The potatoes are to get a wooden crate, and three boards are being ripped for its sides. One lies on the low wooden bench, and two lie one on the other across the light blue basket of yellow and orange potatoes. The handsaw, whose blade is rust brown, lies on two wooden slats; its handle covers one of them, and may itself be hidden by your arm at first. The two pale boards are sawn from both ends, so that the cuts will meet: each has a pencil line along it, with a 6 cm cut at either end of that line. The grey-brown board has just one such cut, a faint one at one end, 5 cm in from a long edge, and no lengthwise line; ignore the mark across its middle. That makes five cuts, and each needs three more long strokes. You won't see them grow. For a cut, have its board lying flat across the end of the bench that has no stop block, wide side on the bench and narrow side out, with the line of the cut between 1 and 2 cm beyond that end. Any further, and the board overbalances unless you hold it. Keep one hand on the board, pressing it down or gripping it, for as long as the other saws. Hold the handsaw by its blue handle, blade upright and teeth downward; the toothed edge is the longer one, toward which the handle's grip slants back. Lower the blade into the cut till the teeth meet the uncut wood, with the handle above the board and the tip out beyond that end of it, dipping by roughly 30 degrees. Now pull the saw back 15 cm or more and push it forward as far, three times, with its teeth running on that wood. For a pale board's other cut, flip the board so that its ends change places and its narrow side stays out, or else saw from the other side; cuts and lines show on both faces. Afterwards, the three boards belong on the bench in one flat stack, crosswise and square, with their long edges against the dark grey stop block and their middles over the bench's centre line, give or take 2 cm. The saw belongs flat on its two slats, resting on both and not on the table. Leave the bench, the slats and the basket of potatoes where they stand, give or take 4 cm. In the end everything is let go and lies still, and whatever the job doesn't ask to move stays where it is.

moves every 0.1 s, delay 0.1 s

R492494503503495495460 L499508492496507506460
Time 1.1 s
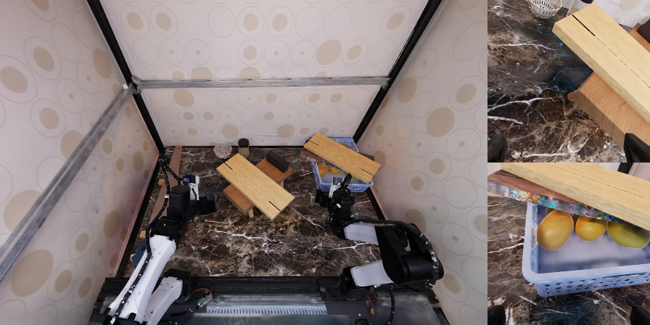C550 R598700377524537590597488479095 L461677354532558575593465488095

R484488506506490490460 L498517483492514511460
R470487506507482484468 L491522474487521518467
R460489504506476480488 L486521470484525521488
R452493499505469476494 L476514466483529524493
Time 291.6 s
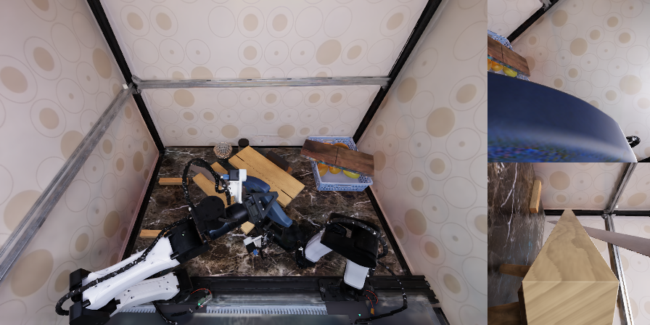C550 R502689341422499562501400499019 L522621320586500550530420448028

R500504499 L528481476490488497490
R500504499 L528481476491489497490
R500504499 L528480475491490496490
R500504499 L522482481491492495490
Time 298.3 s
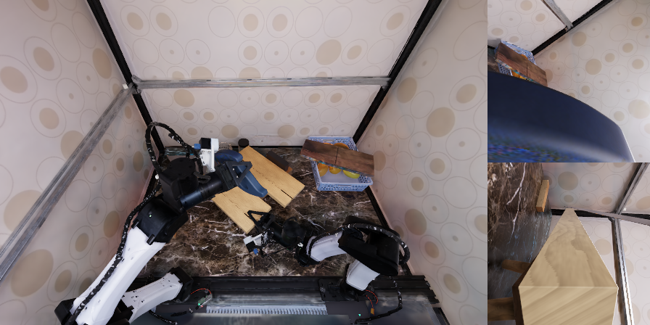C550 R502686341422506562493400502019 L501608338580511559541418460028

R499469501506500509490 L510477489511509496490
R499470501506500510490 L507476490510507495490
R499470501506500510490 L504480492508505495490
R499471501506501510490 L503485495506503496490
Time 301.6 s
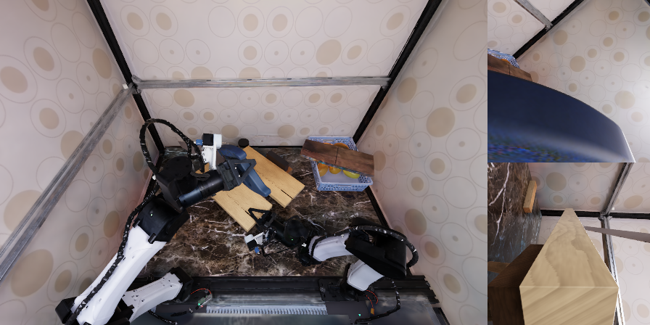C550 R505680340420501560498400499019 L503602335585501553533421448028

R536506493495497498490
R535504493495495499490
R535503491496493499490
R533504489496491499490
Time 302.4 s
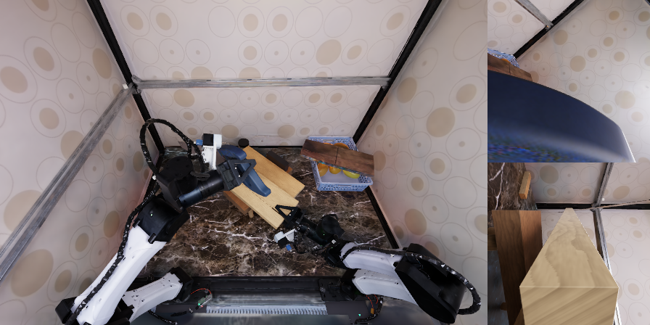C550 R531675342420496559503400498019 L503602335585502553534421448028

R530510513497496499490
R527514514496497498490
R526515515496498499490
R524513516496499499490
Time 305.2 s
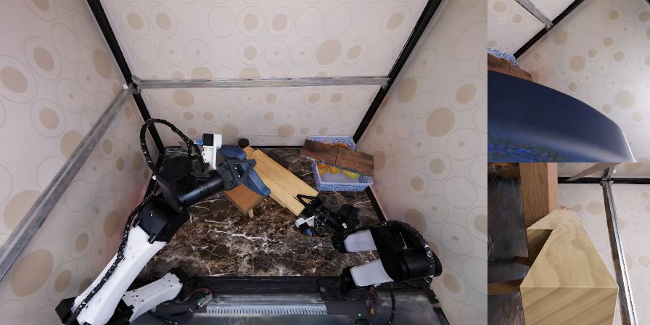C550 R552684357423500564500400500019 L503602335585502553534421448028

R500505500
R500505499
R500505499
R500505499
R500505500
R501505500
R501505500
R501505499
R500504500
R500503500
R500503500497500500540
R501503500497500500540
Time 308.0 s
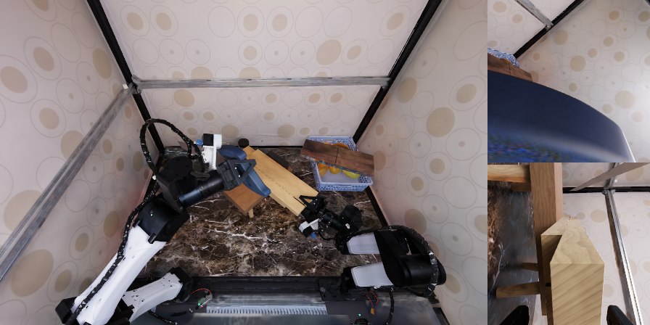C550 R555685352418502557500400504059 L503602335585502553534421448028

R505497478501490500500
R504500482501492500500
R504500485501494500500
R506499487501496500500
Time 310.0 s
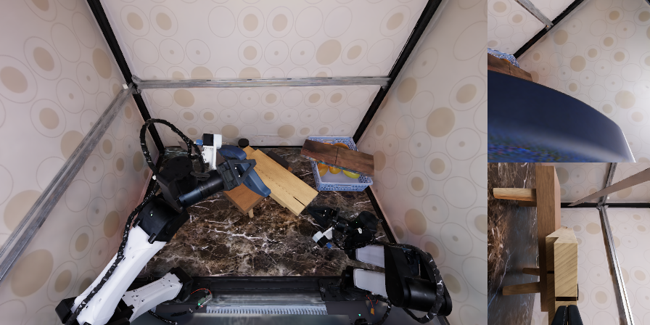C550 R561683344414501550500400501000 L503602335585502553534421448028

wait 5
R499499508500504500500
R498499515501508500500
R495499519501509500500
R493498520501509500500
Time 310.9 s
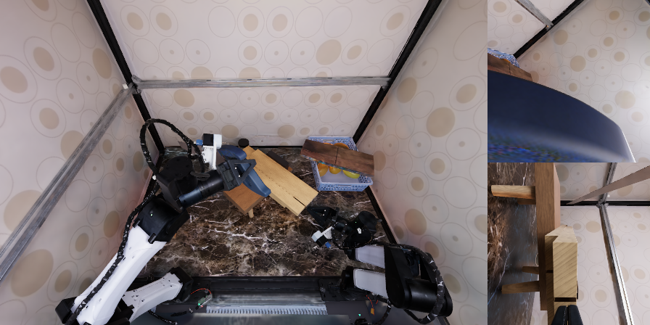C550 R560684345415501553500400502000 L503602335585502553534421448028

R493496521502509500500
R493493523503510500500
R492493524503510500500
R492492524503510501500
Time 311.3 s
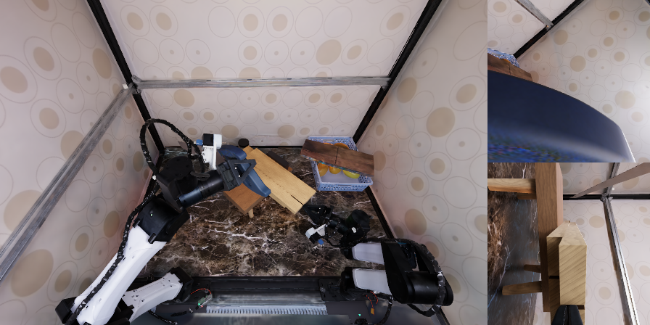C550 R556685349418503557499400503000 L503602335585502553534421448028

R493492524503510501500
R493492524503510501500
R492491523503510501500
R491491522503509501500
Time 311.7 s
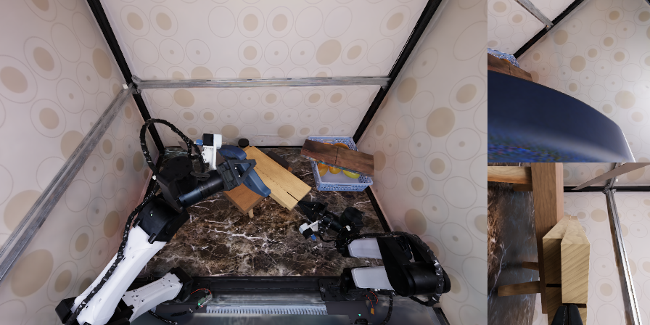C550 R552685353421503561498400503000 L503602335585502553534421448028

R491492519503507501500
R491492515503504501500
R494492512503503501500
R497491509503503502500
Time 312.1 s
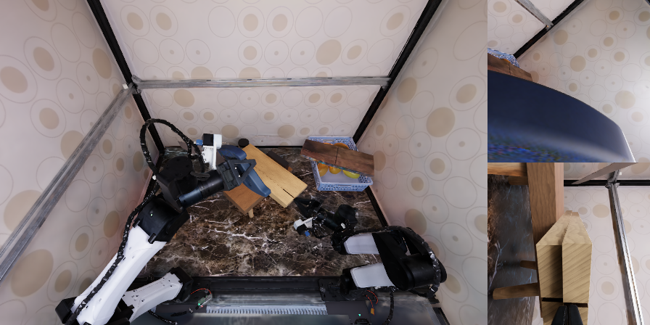C550 R549685356423504563498400504000 L503602335585502553534421448028

R500492504503502502500
R501493500503501502500
R503494498
R503494496502500501500
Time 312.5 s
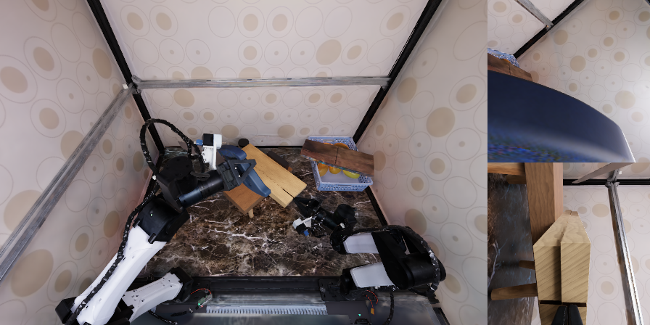C550 R549685356423503563498400503000 L503602335585502553534421448028

R505495494
R506494494502501501500
R505498494
R502500496
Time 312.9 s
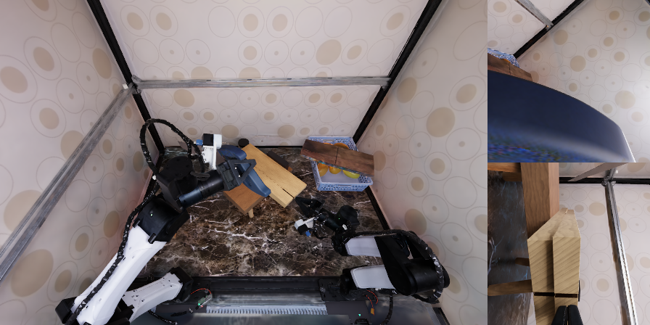C550 R551684355424502565499400501000 L503602335585502553534421448028

R501500498
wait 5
R500498500
R500497500
R500498500
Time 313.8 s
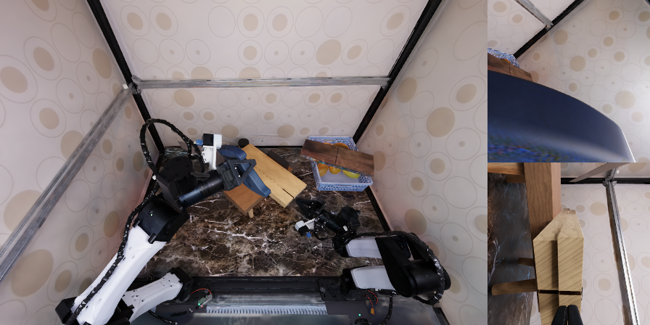C550 R551684354423502564499400502000 L503602335585502553534421448028

R500498500
hold
hold
hold
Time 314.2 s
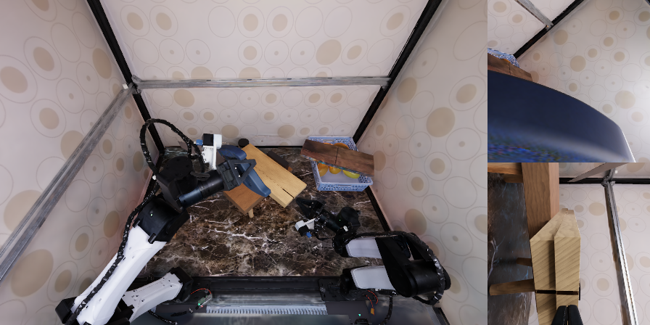C550 R551684354423502564499400501000 L503602335585502553534421448028

hold
R500504498495500500500
R501508496490499499500
R504496496491500500500
R508485497493500501500
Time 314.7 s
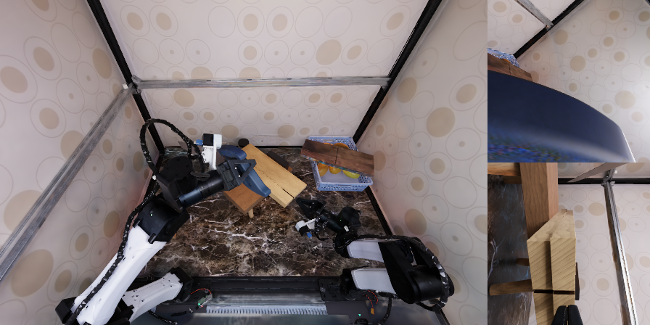C550 R552682353424503564499400503000 L503602335585502553534421448028

R523477510494506502500
R536474523493511503500
R551477533490518503500
R557478535487521503500
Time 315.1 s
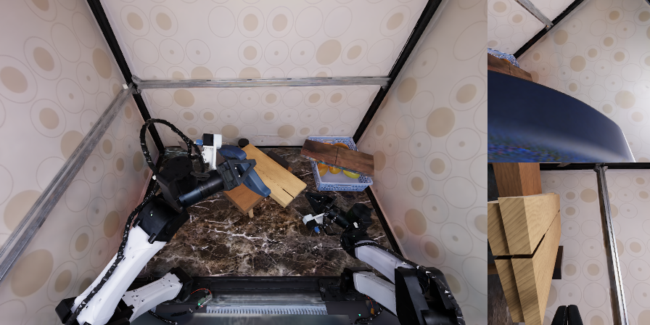C550 R563671359432500573502400503000 L503602335585502553534421448028

R563482537484525502500
R567486540481528502500
R568499544477530501500
R569510548473531500500
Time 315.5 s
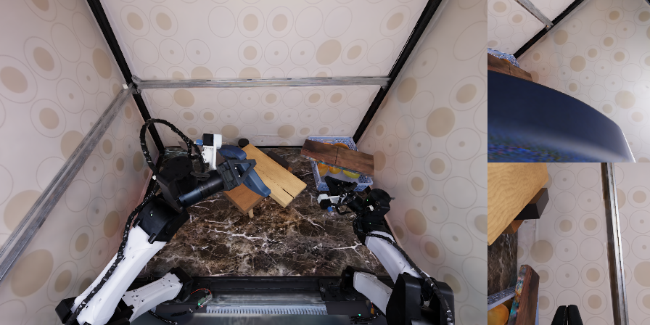C550 R584661371454507588506401511000 L503602335585502553534421448028

R565523551470529498500
R563528551469528496500
R558533551469525494500
R554536550469524492500
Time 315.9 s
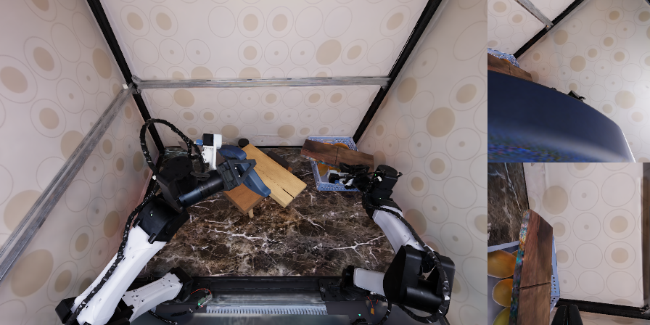C550 R603665390479532593511407534000 L503602335585502553534421448028

R551539550470521491500
R548540549470519491500
R545541549472518491500
R543542548474516492500
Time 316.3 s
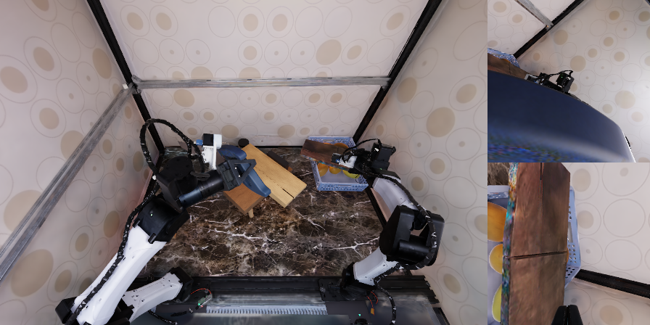C550 R621675412503557582515418556000 L503602335585502553534421448028

R540542547478515493500
R537542546481514494500
R533538539485512495500
R529533533488511497500
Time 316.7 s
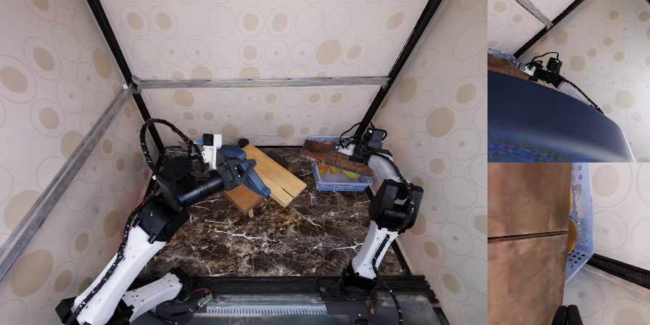C550 R632684428515566574518425564000 L503602335585502553534421448028

R524527523491509498500
R520522518493508498500
R516519511494506499500
R514516508495505499500
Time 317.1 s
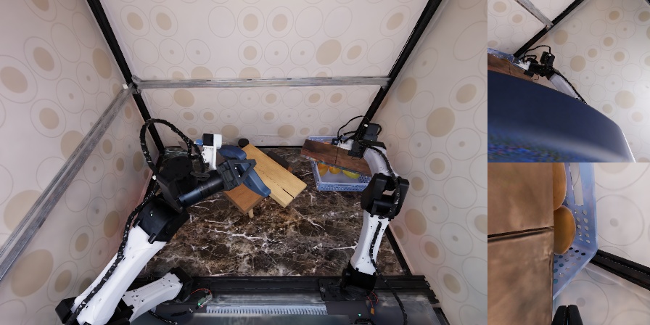C550 R638688437521568570521427565000 L503602335585502553534421448028

R510514502496504499500
R506513499496503500500
R503512498496502500500
R502511498496501500500
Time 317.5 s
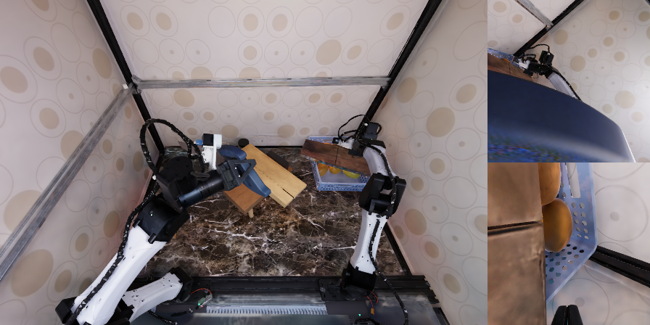C550 R639689438523568569522427564000 L503602335585502553534421448028

R503511498496501500500
R503511498496501499500
R503510499497501499500
R502507499
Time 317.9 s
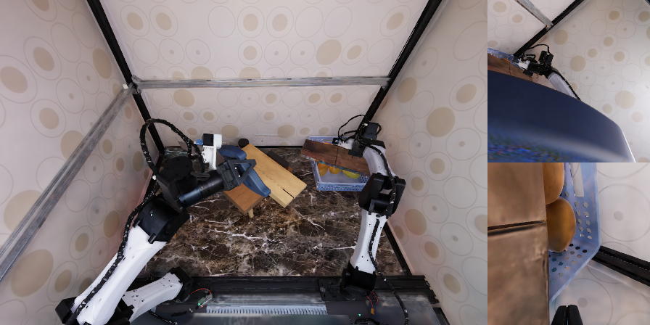C550 R640691437524570568523428566000 L503602335585502553534421448028

R501503500
hold
R500497501
hold
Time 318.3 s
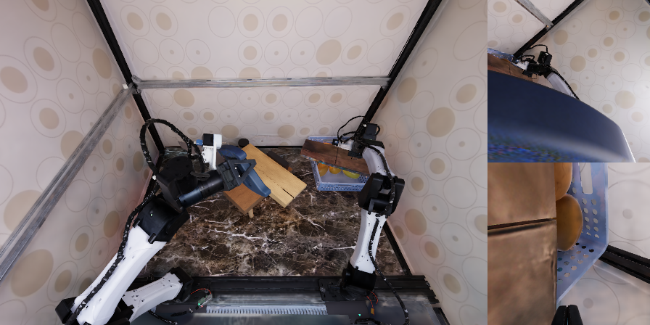C550 R640692437524571567523429567000 L503602335585502553534421448028

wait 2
R501504504
R502508508
R503513512
R504518513
R504521511
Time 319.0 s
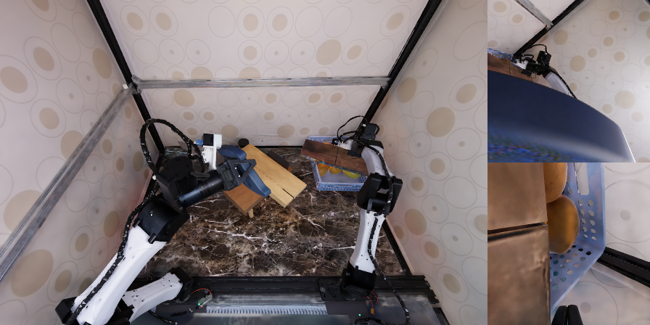C550 R641694441525570567523428566000 L503602335585502553534421448028

R504521509498500501500
R503520504496500501500
R502518500495501501500
R500516493494501502500
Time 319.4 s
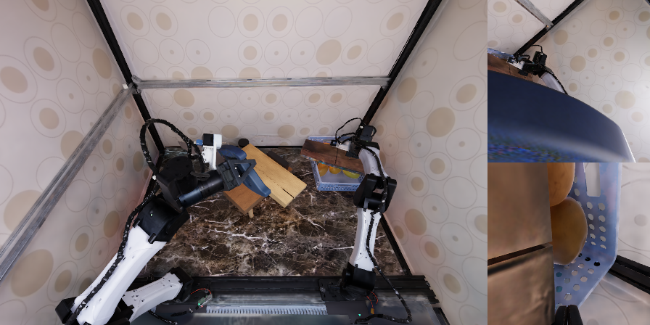C550 R642700443525571566523429567000 L503602335585502553534421448028

R498517489492502503500
R497519485490502503500
R496520481489503504500
R495522477488504505500
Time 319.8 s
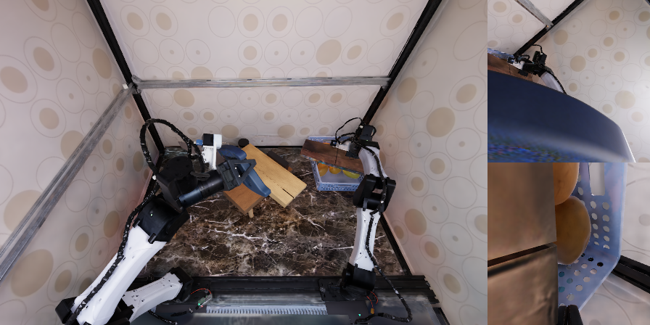C550 R642700443525572565524430568000 L503602335585502553534421448028

R494522474486504506500
R493520472486504505500
R492518470485504505500
R493514472487504504500
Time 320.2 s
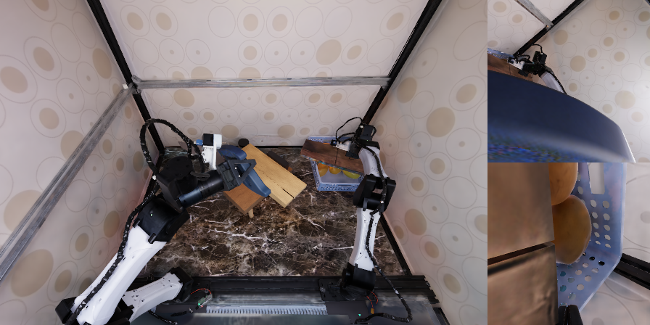C550 R642700442525573564527432568000 L503602335585502553534421448028

R493511475489503504500
R493509478490502503500
R493507482491501503500
R493507483492501503500
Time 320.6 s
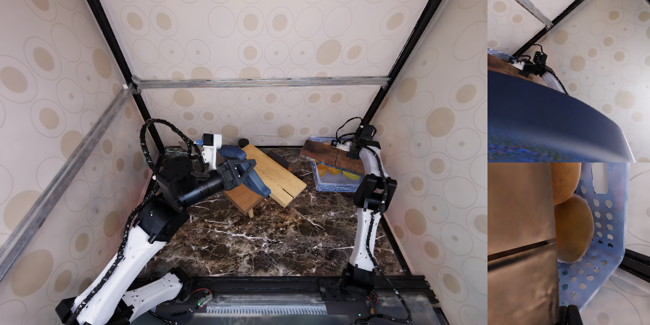C550 R642700440525574562528433569000 L503602335585502553534421448028

R493507484492501503500
R493507484492501503500
R493507484492501503500
R493507484492501503500
R493507484492501503500
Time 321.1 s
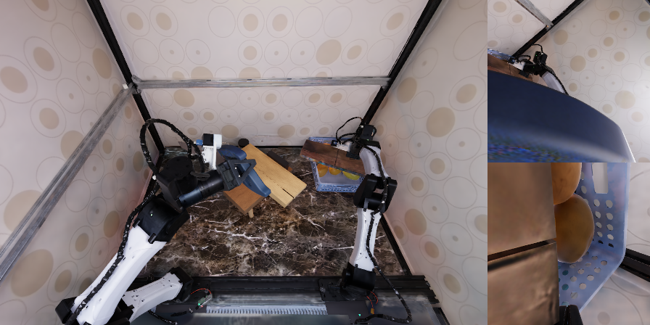C550 R642700440525575562528433569000 L503602335585502553534421448028

R494507485493501502500
R495507488494500502500
R496507491495500502500
R497507495497500501500
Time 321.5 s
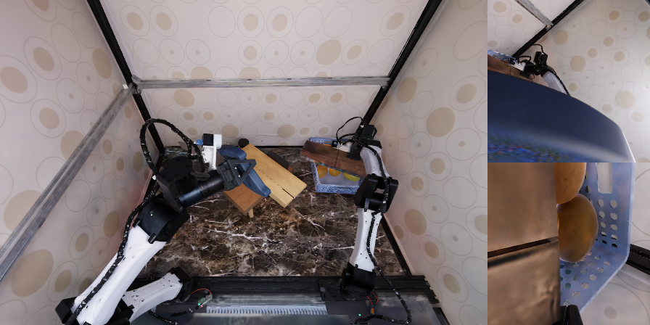C550 R642700437525577558530437571000 L503602335585502553534421448028

R498506497
R499506498
R499506499
R499506499
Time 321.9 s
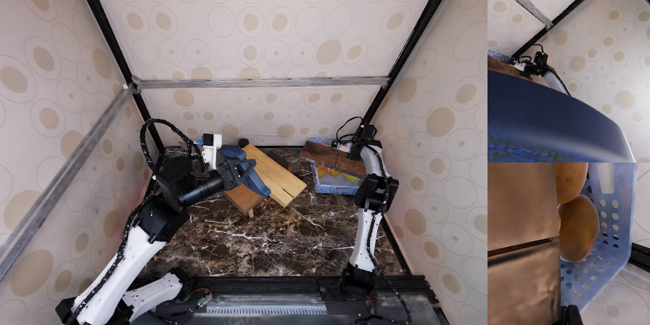C550 R642700436525578558530437572000 L503602335585502553534421448028

R499506499
R499506499
R499506499
R499506499
R499506499
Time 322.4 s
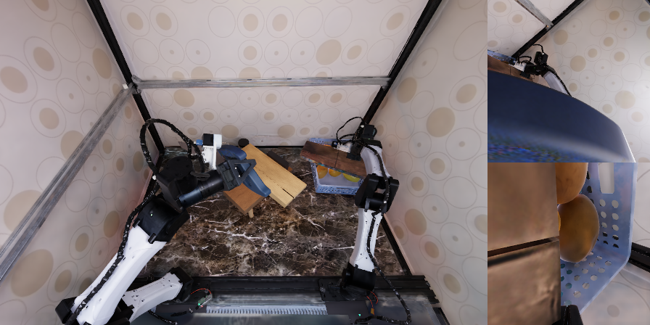C550 R642700436525578558530437571000 L503602335585502553534421448028

R499506499
R499506499
R499505499
R499505499
R499505500
R499505499
R501496503503500499500
R502487507507500497500
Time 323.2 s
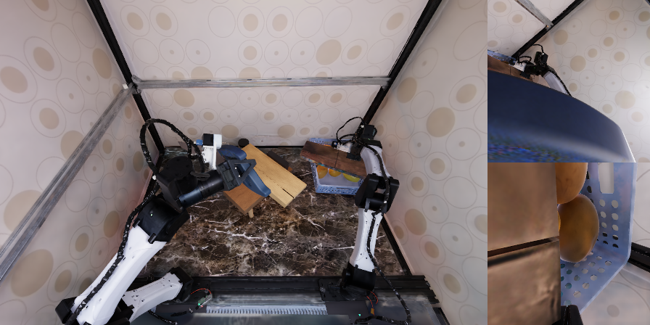C550 R642700436525577558530437571000 L503602335585502553534421448028

R501476504510500496500
R500465501512500495500
R499459498512499495500
R499452499513499494500
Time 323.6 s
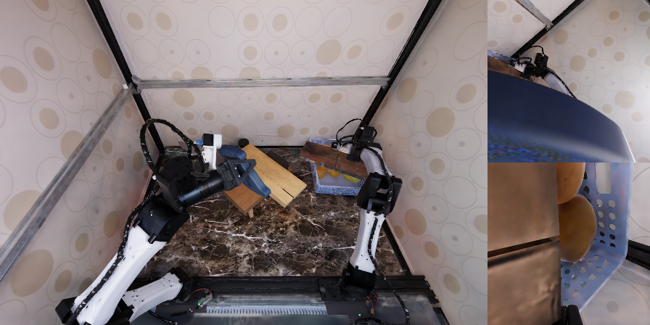C550 R641700433527576559530435570000 L503602335585502553534421448028

R500450503513499494500
R501449506514499494500
R502449511514499495500
R503450513515499495500
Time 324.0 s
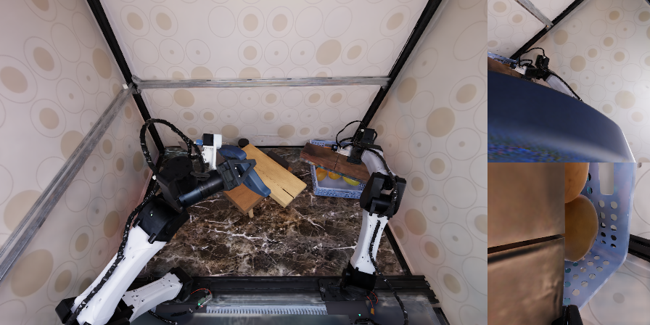C550 R640699430527576559529435570000 L503602335585502553534421448028

R503450515515499495500
R504450515515499495500
R503450515514499495500
R503450514514499495500
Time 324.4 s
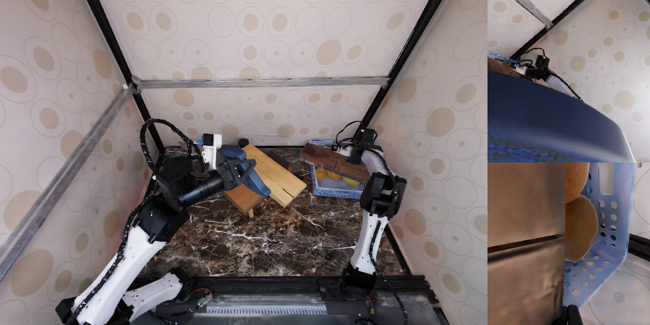C550 R640699430527576559529435570000 L503602335585502553534421448028

R503452514514499496500
R504455514514500496500
R501459513515497497540
R498467511514494498540
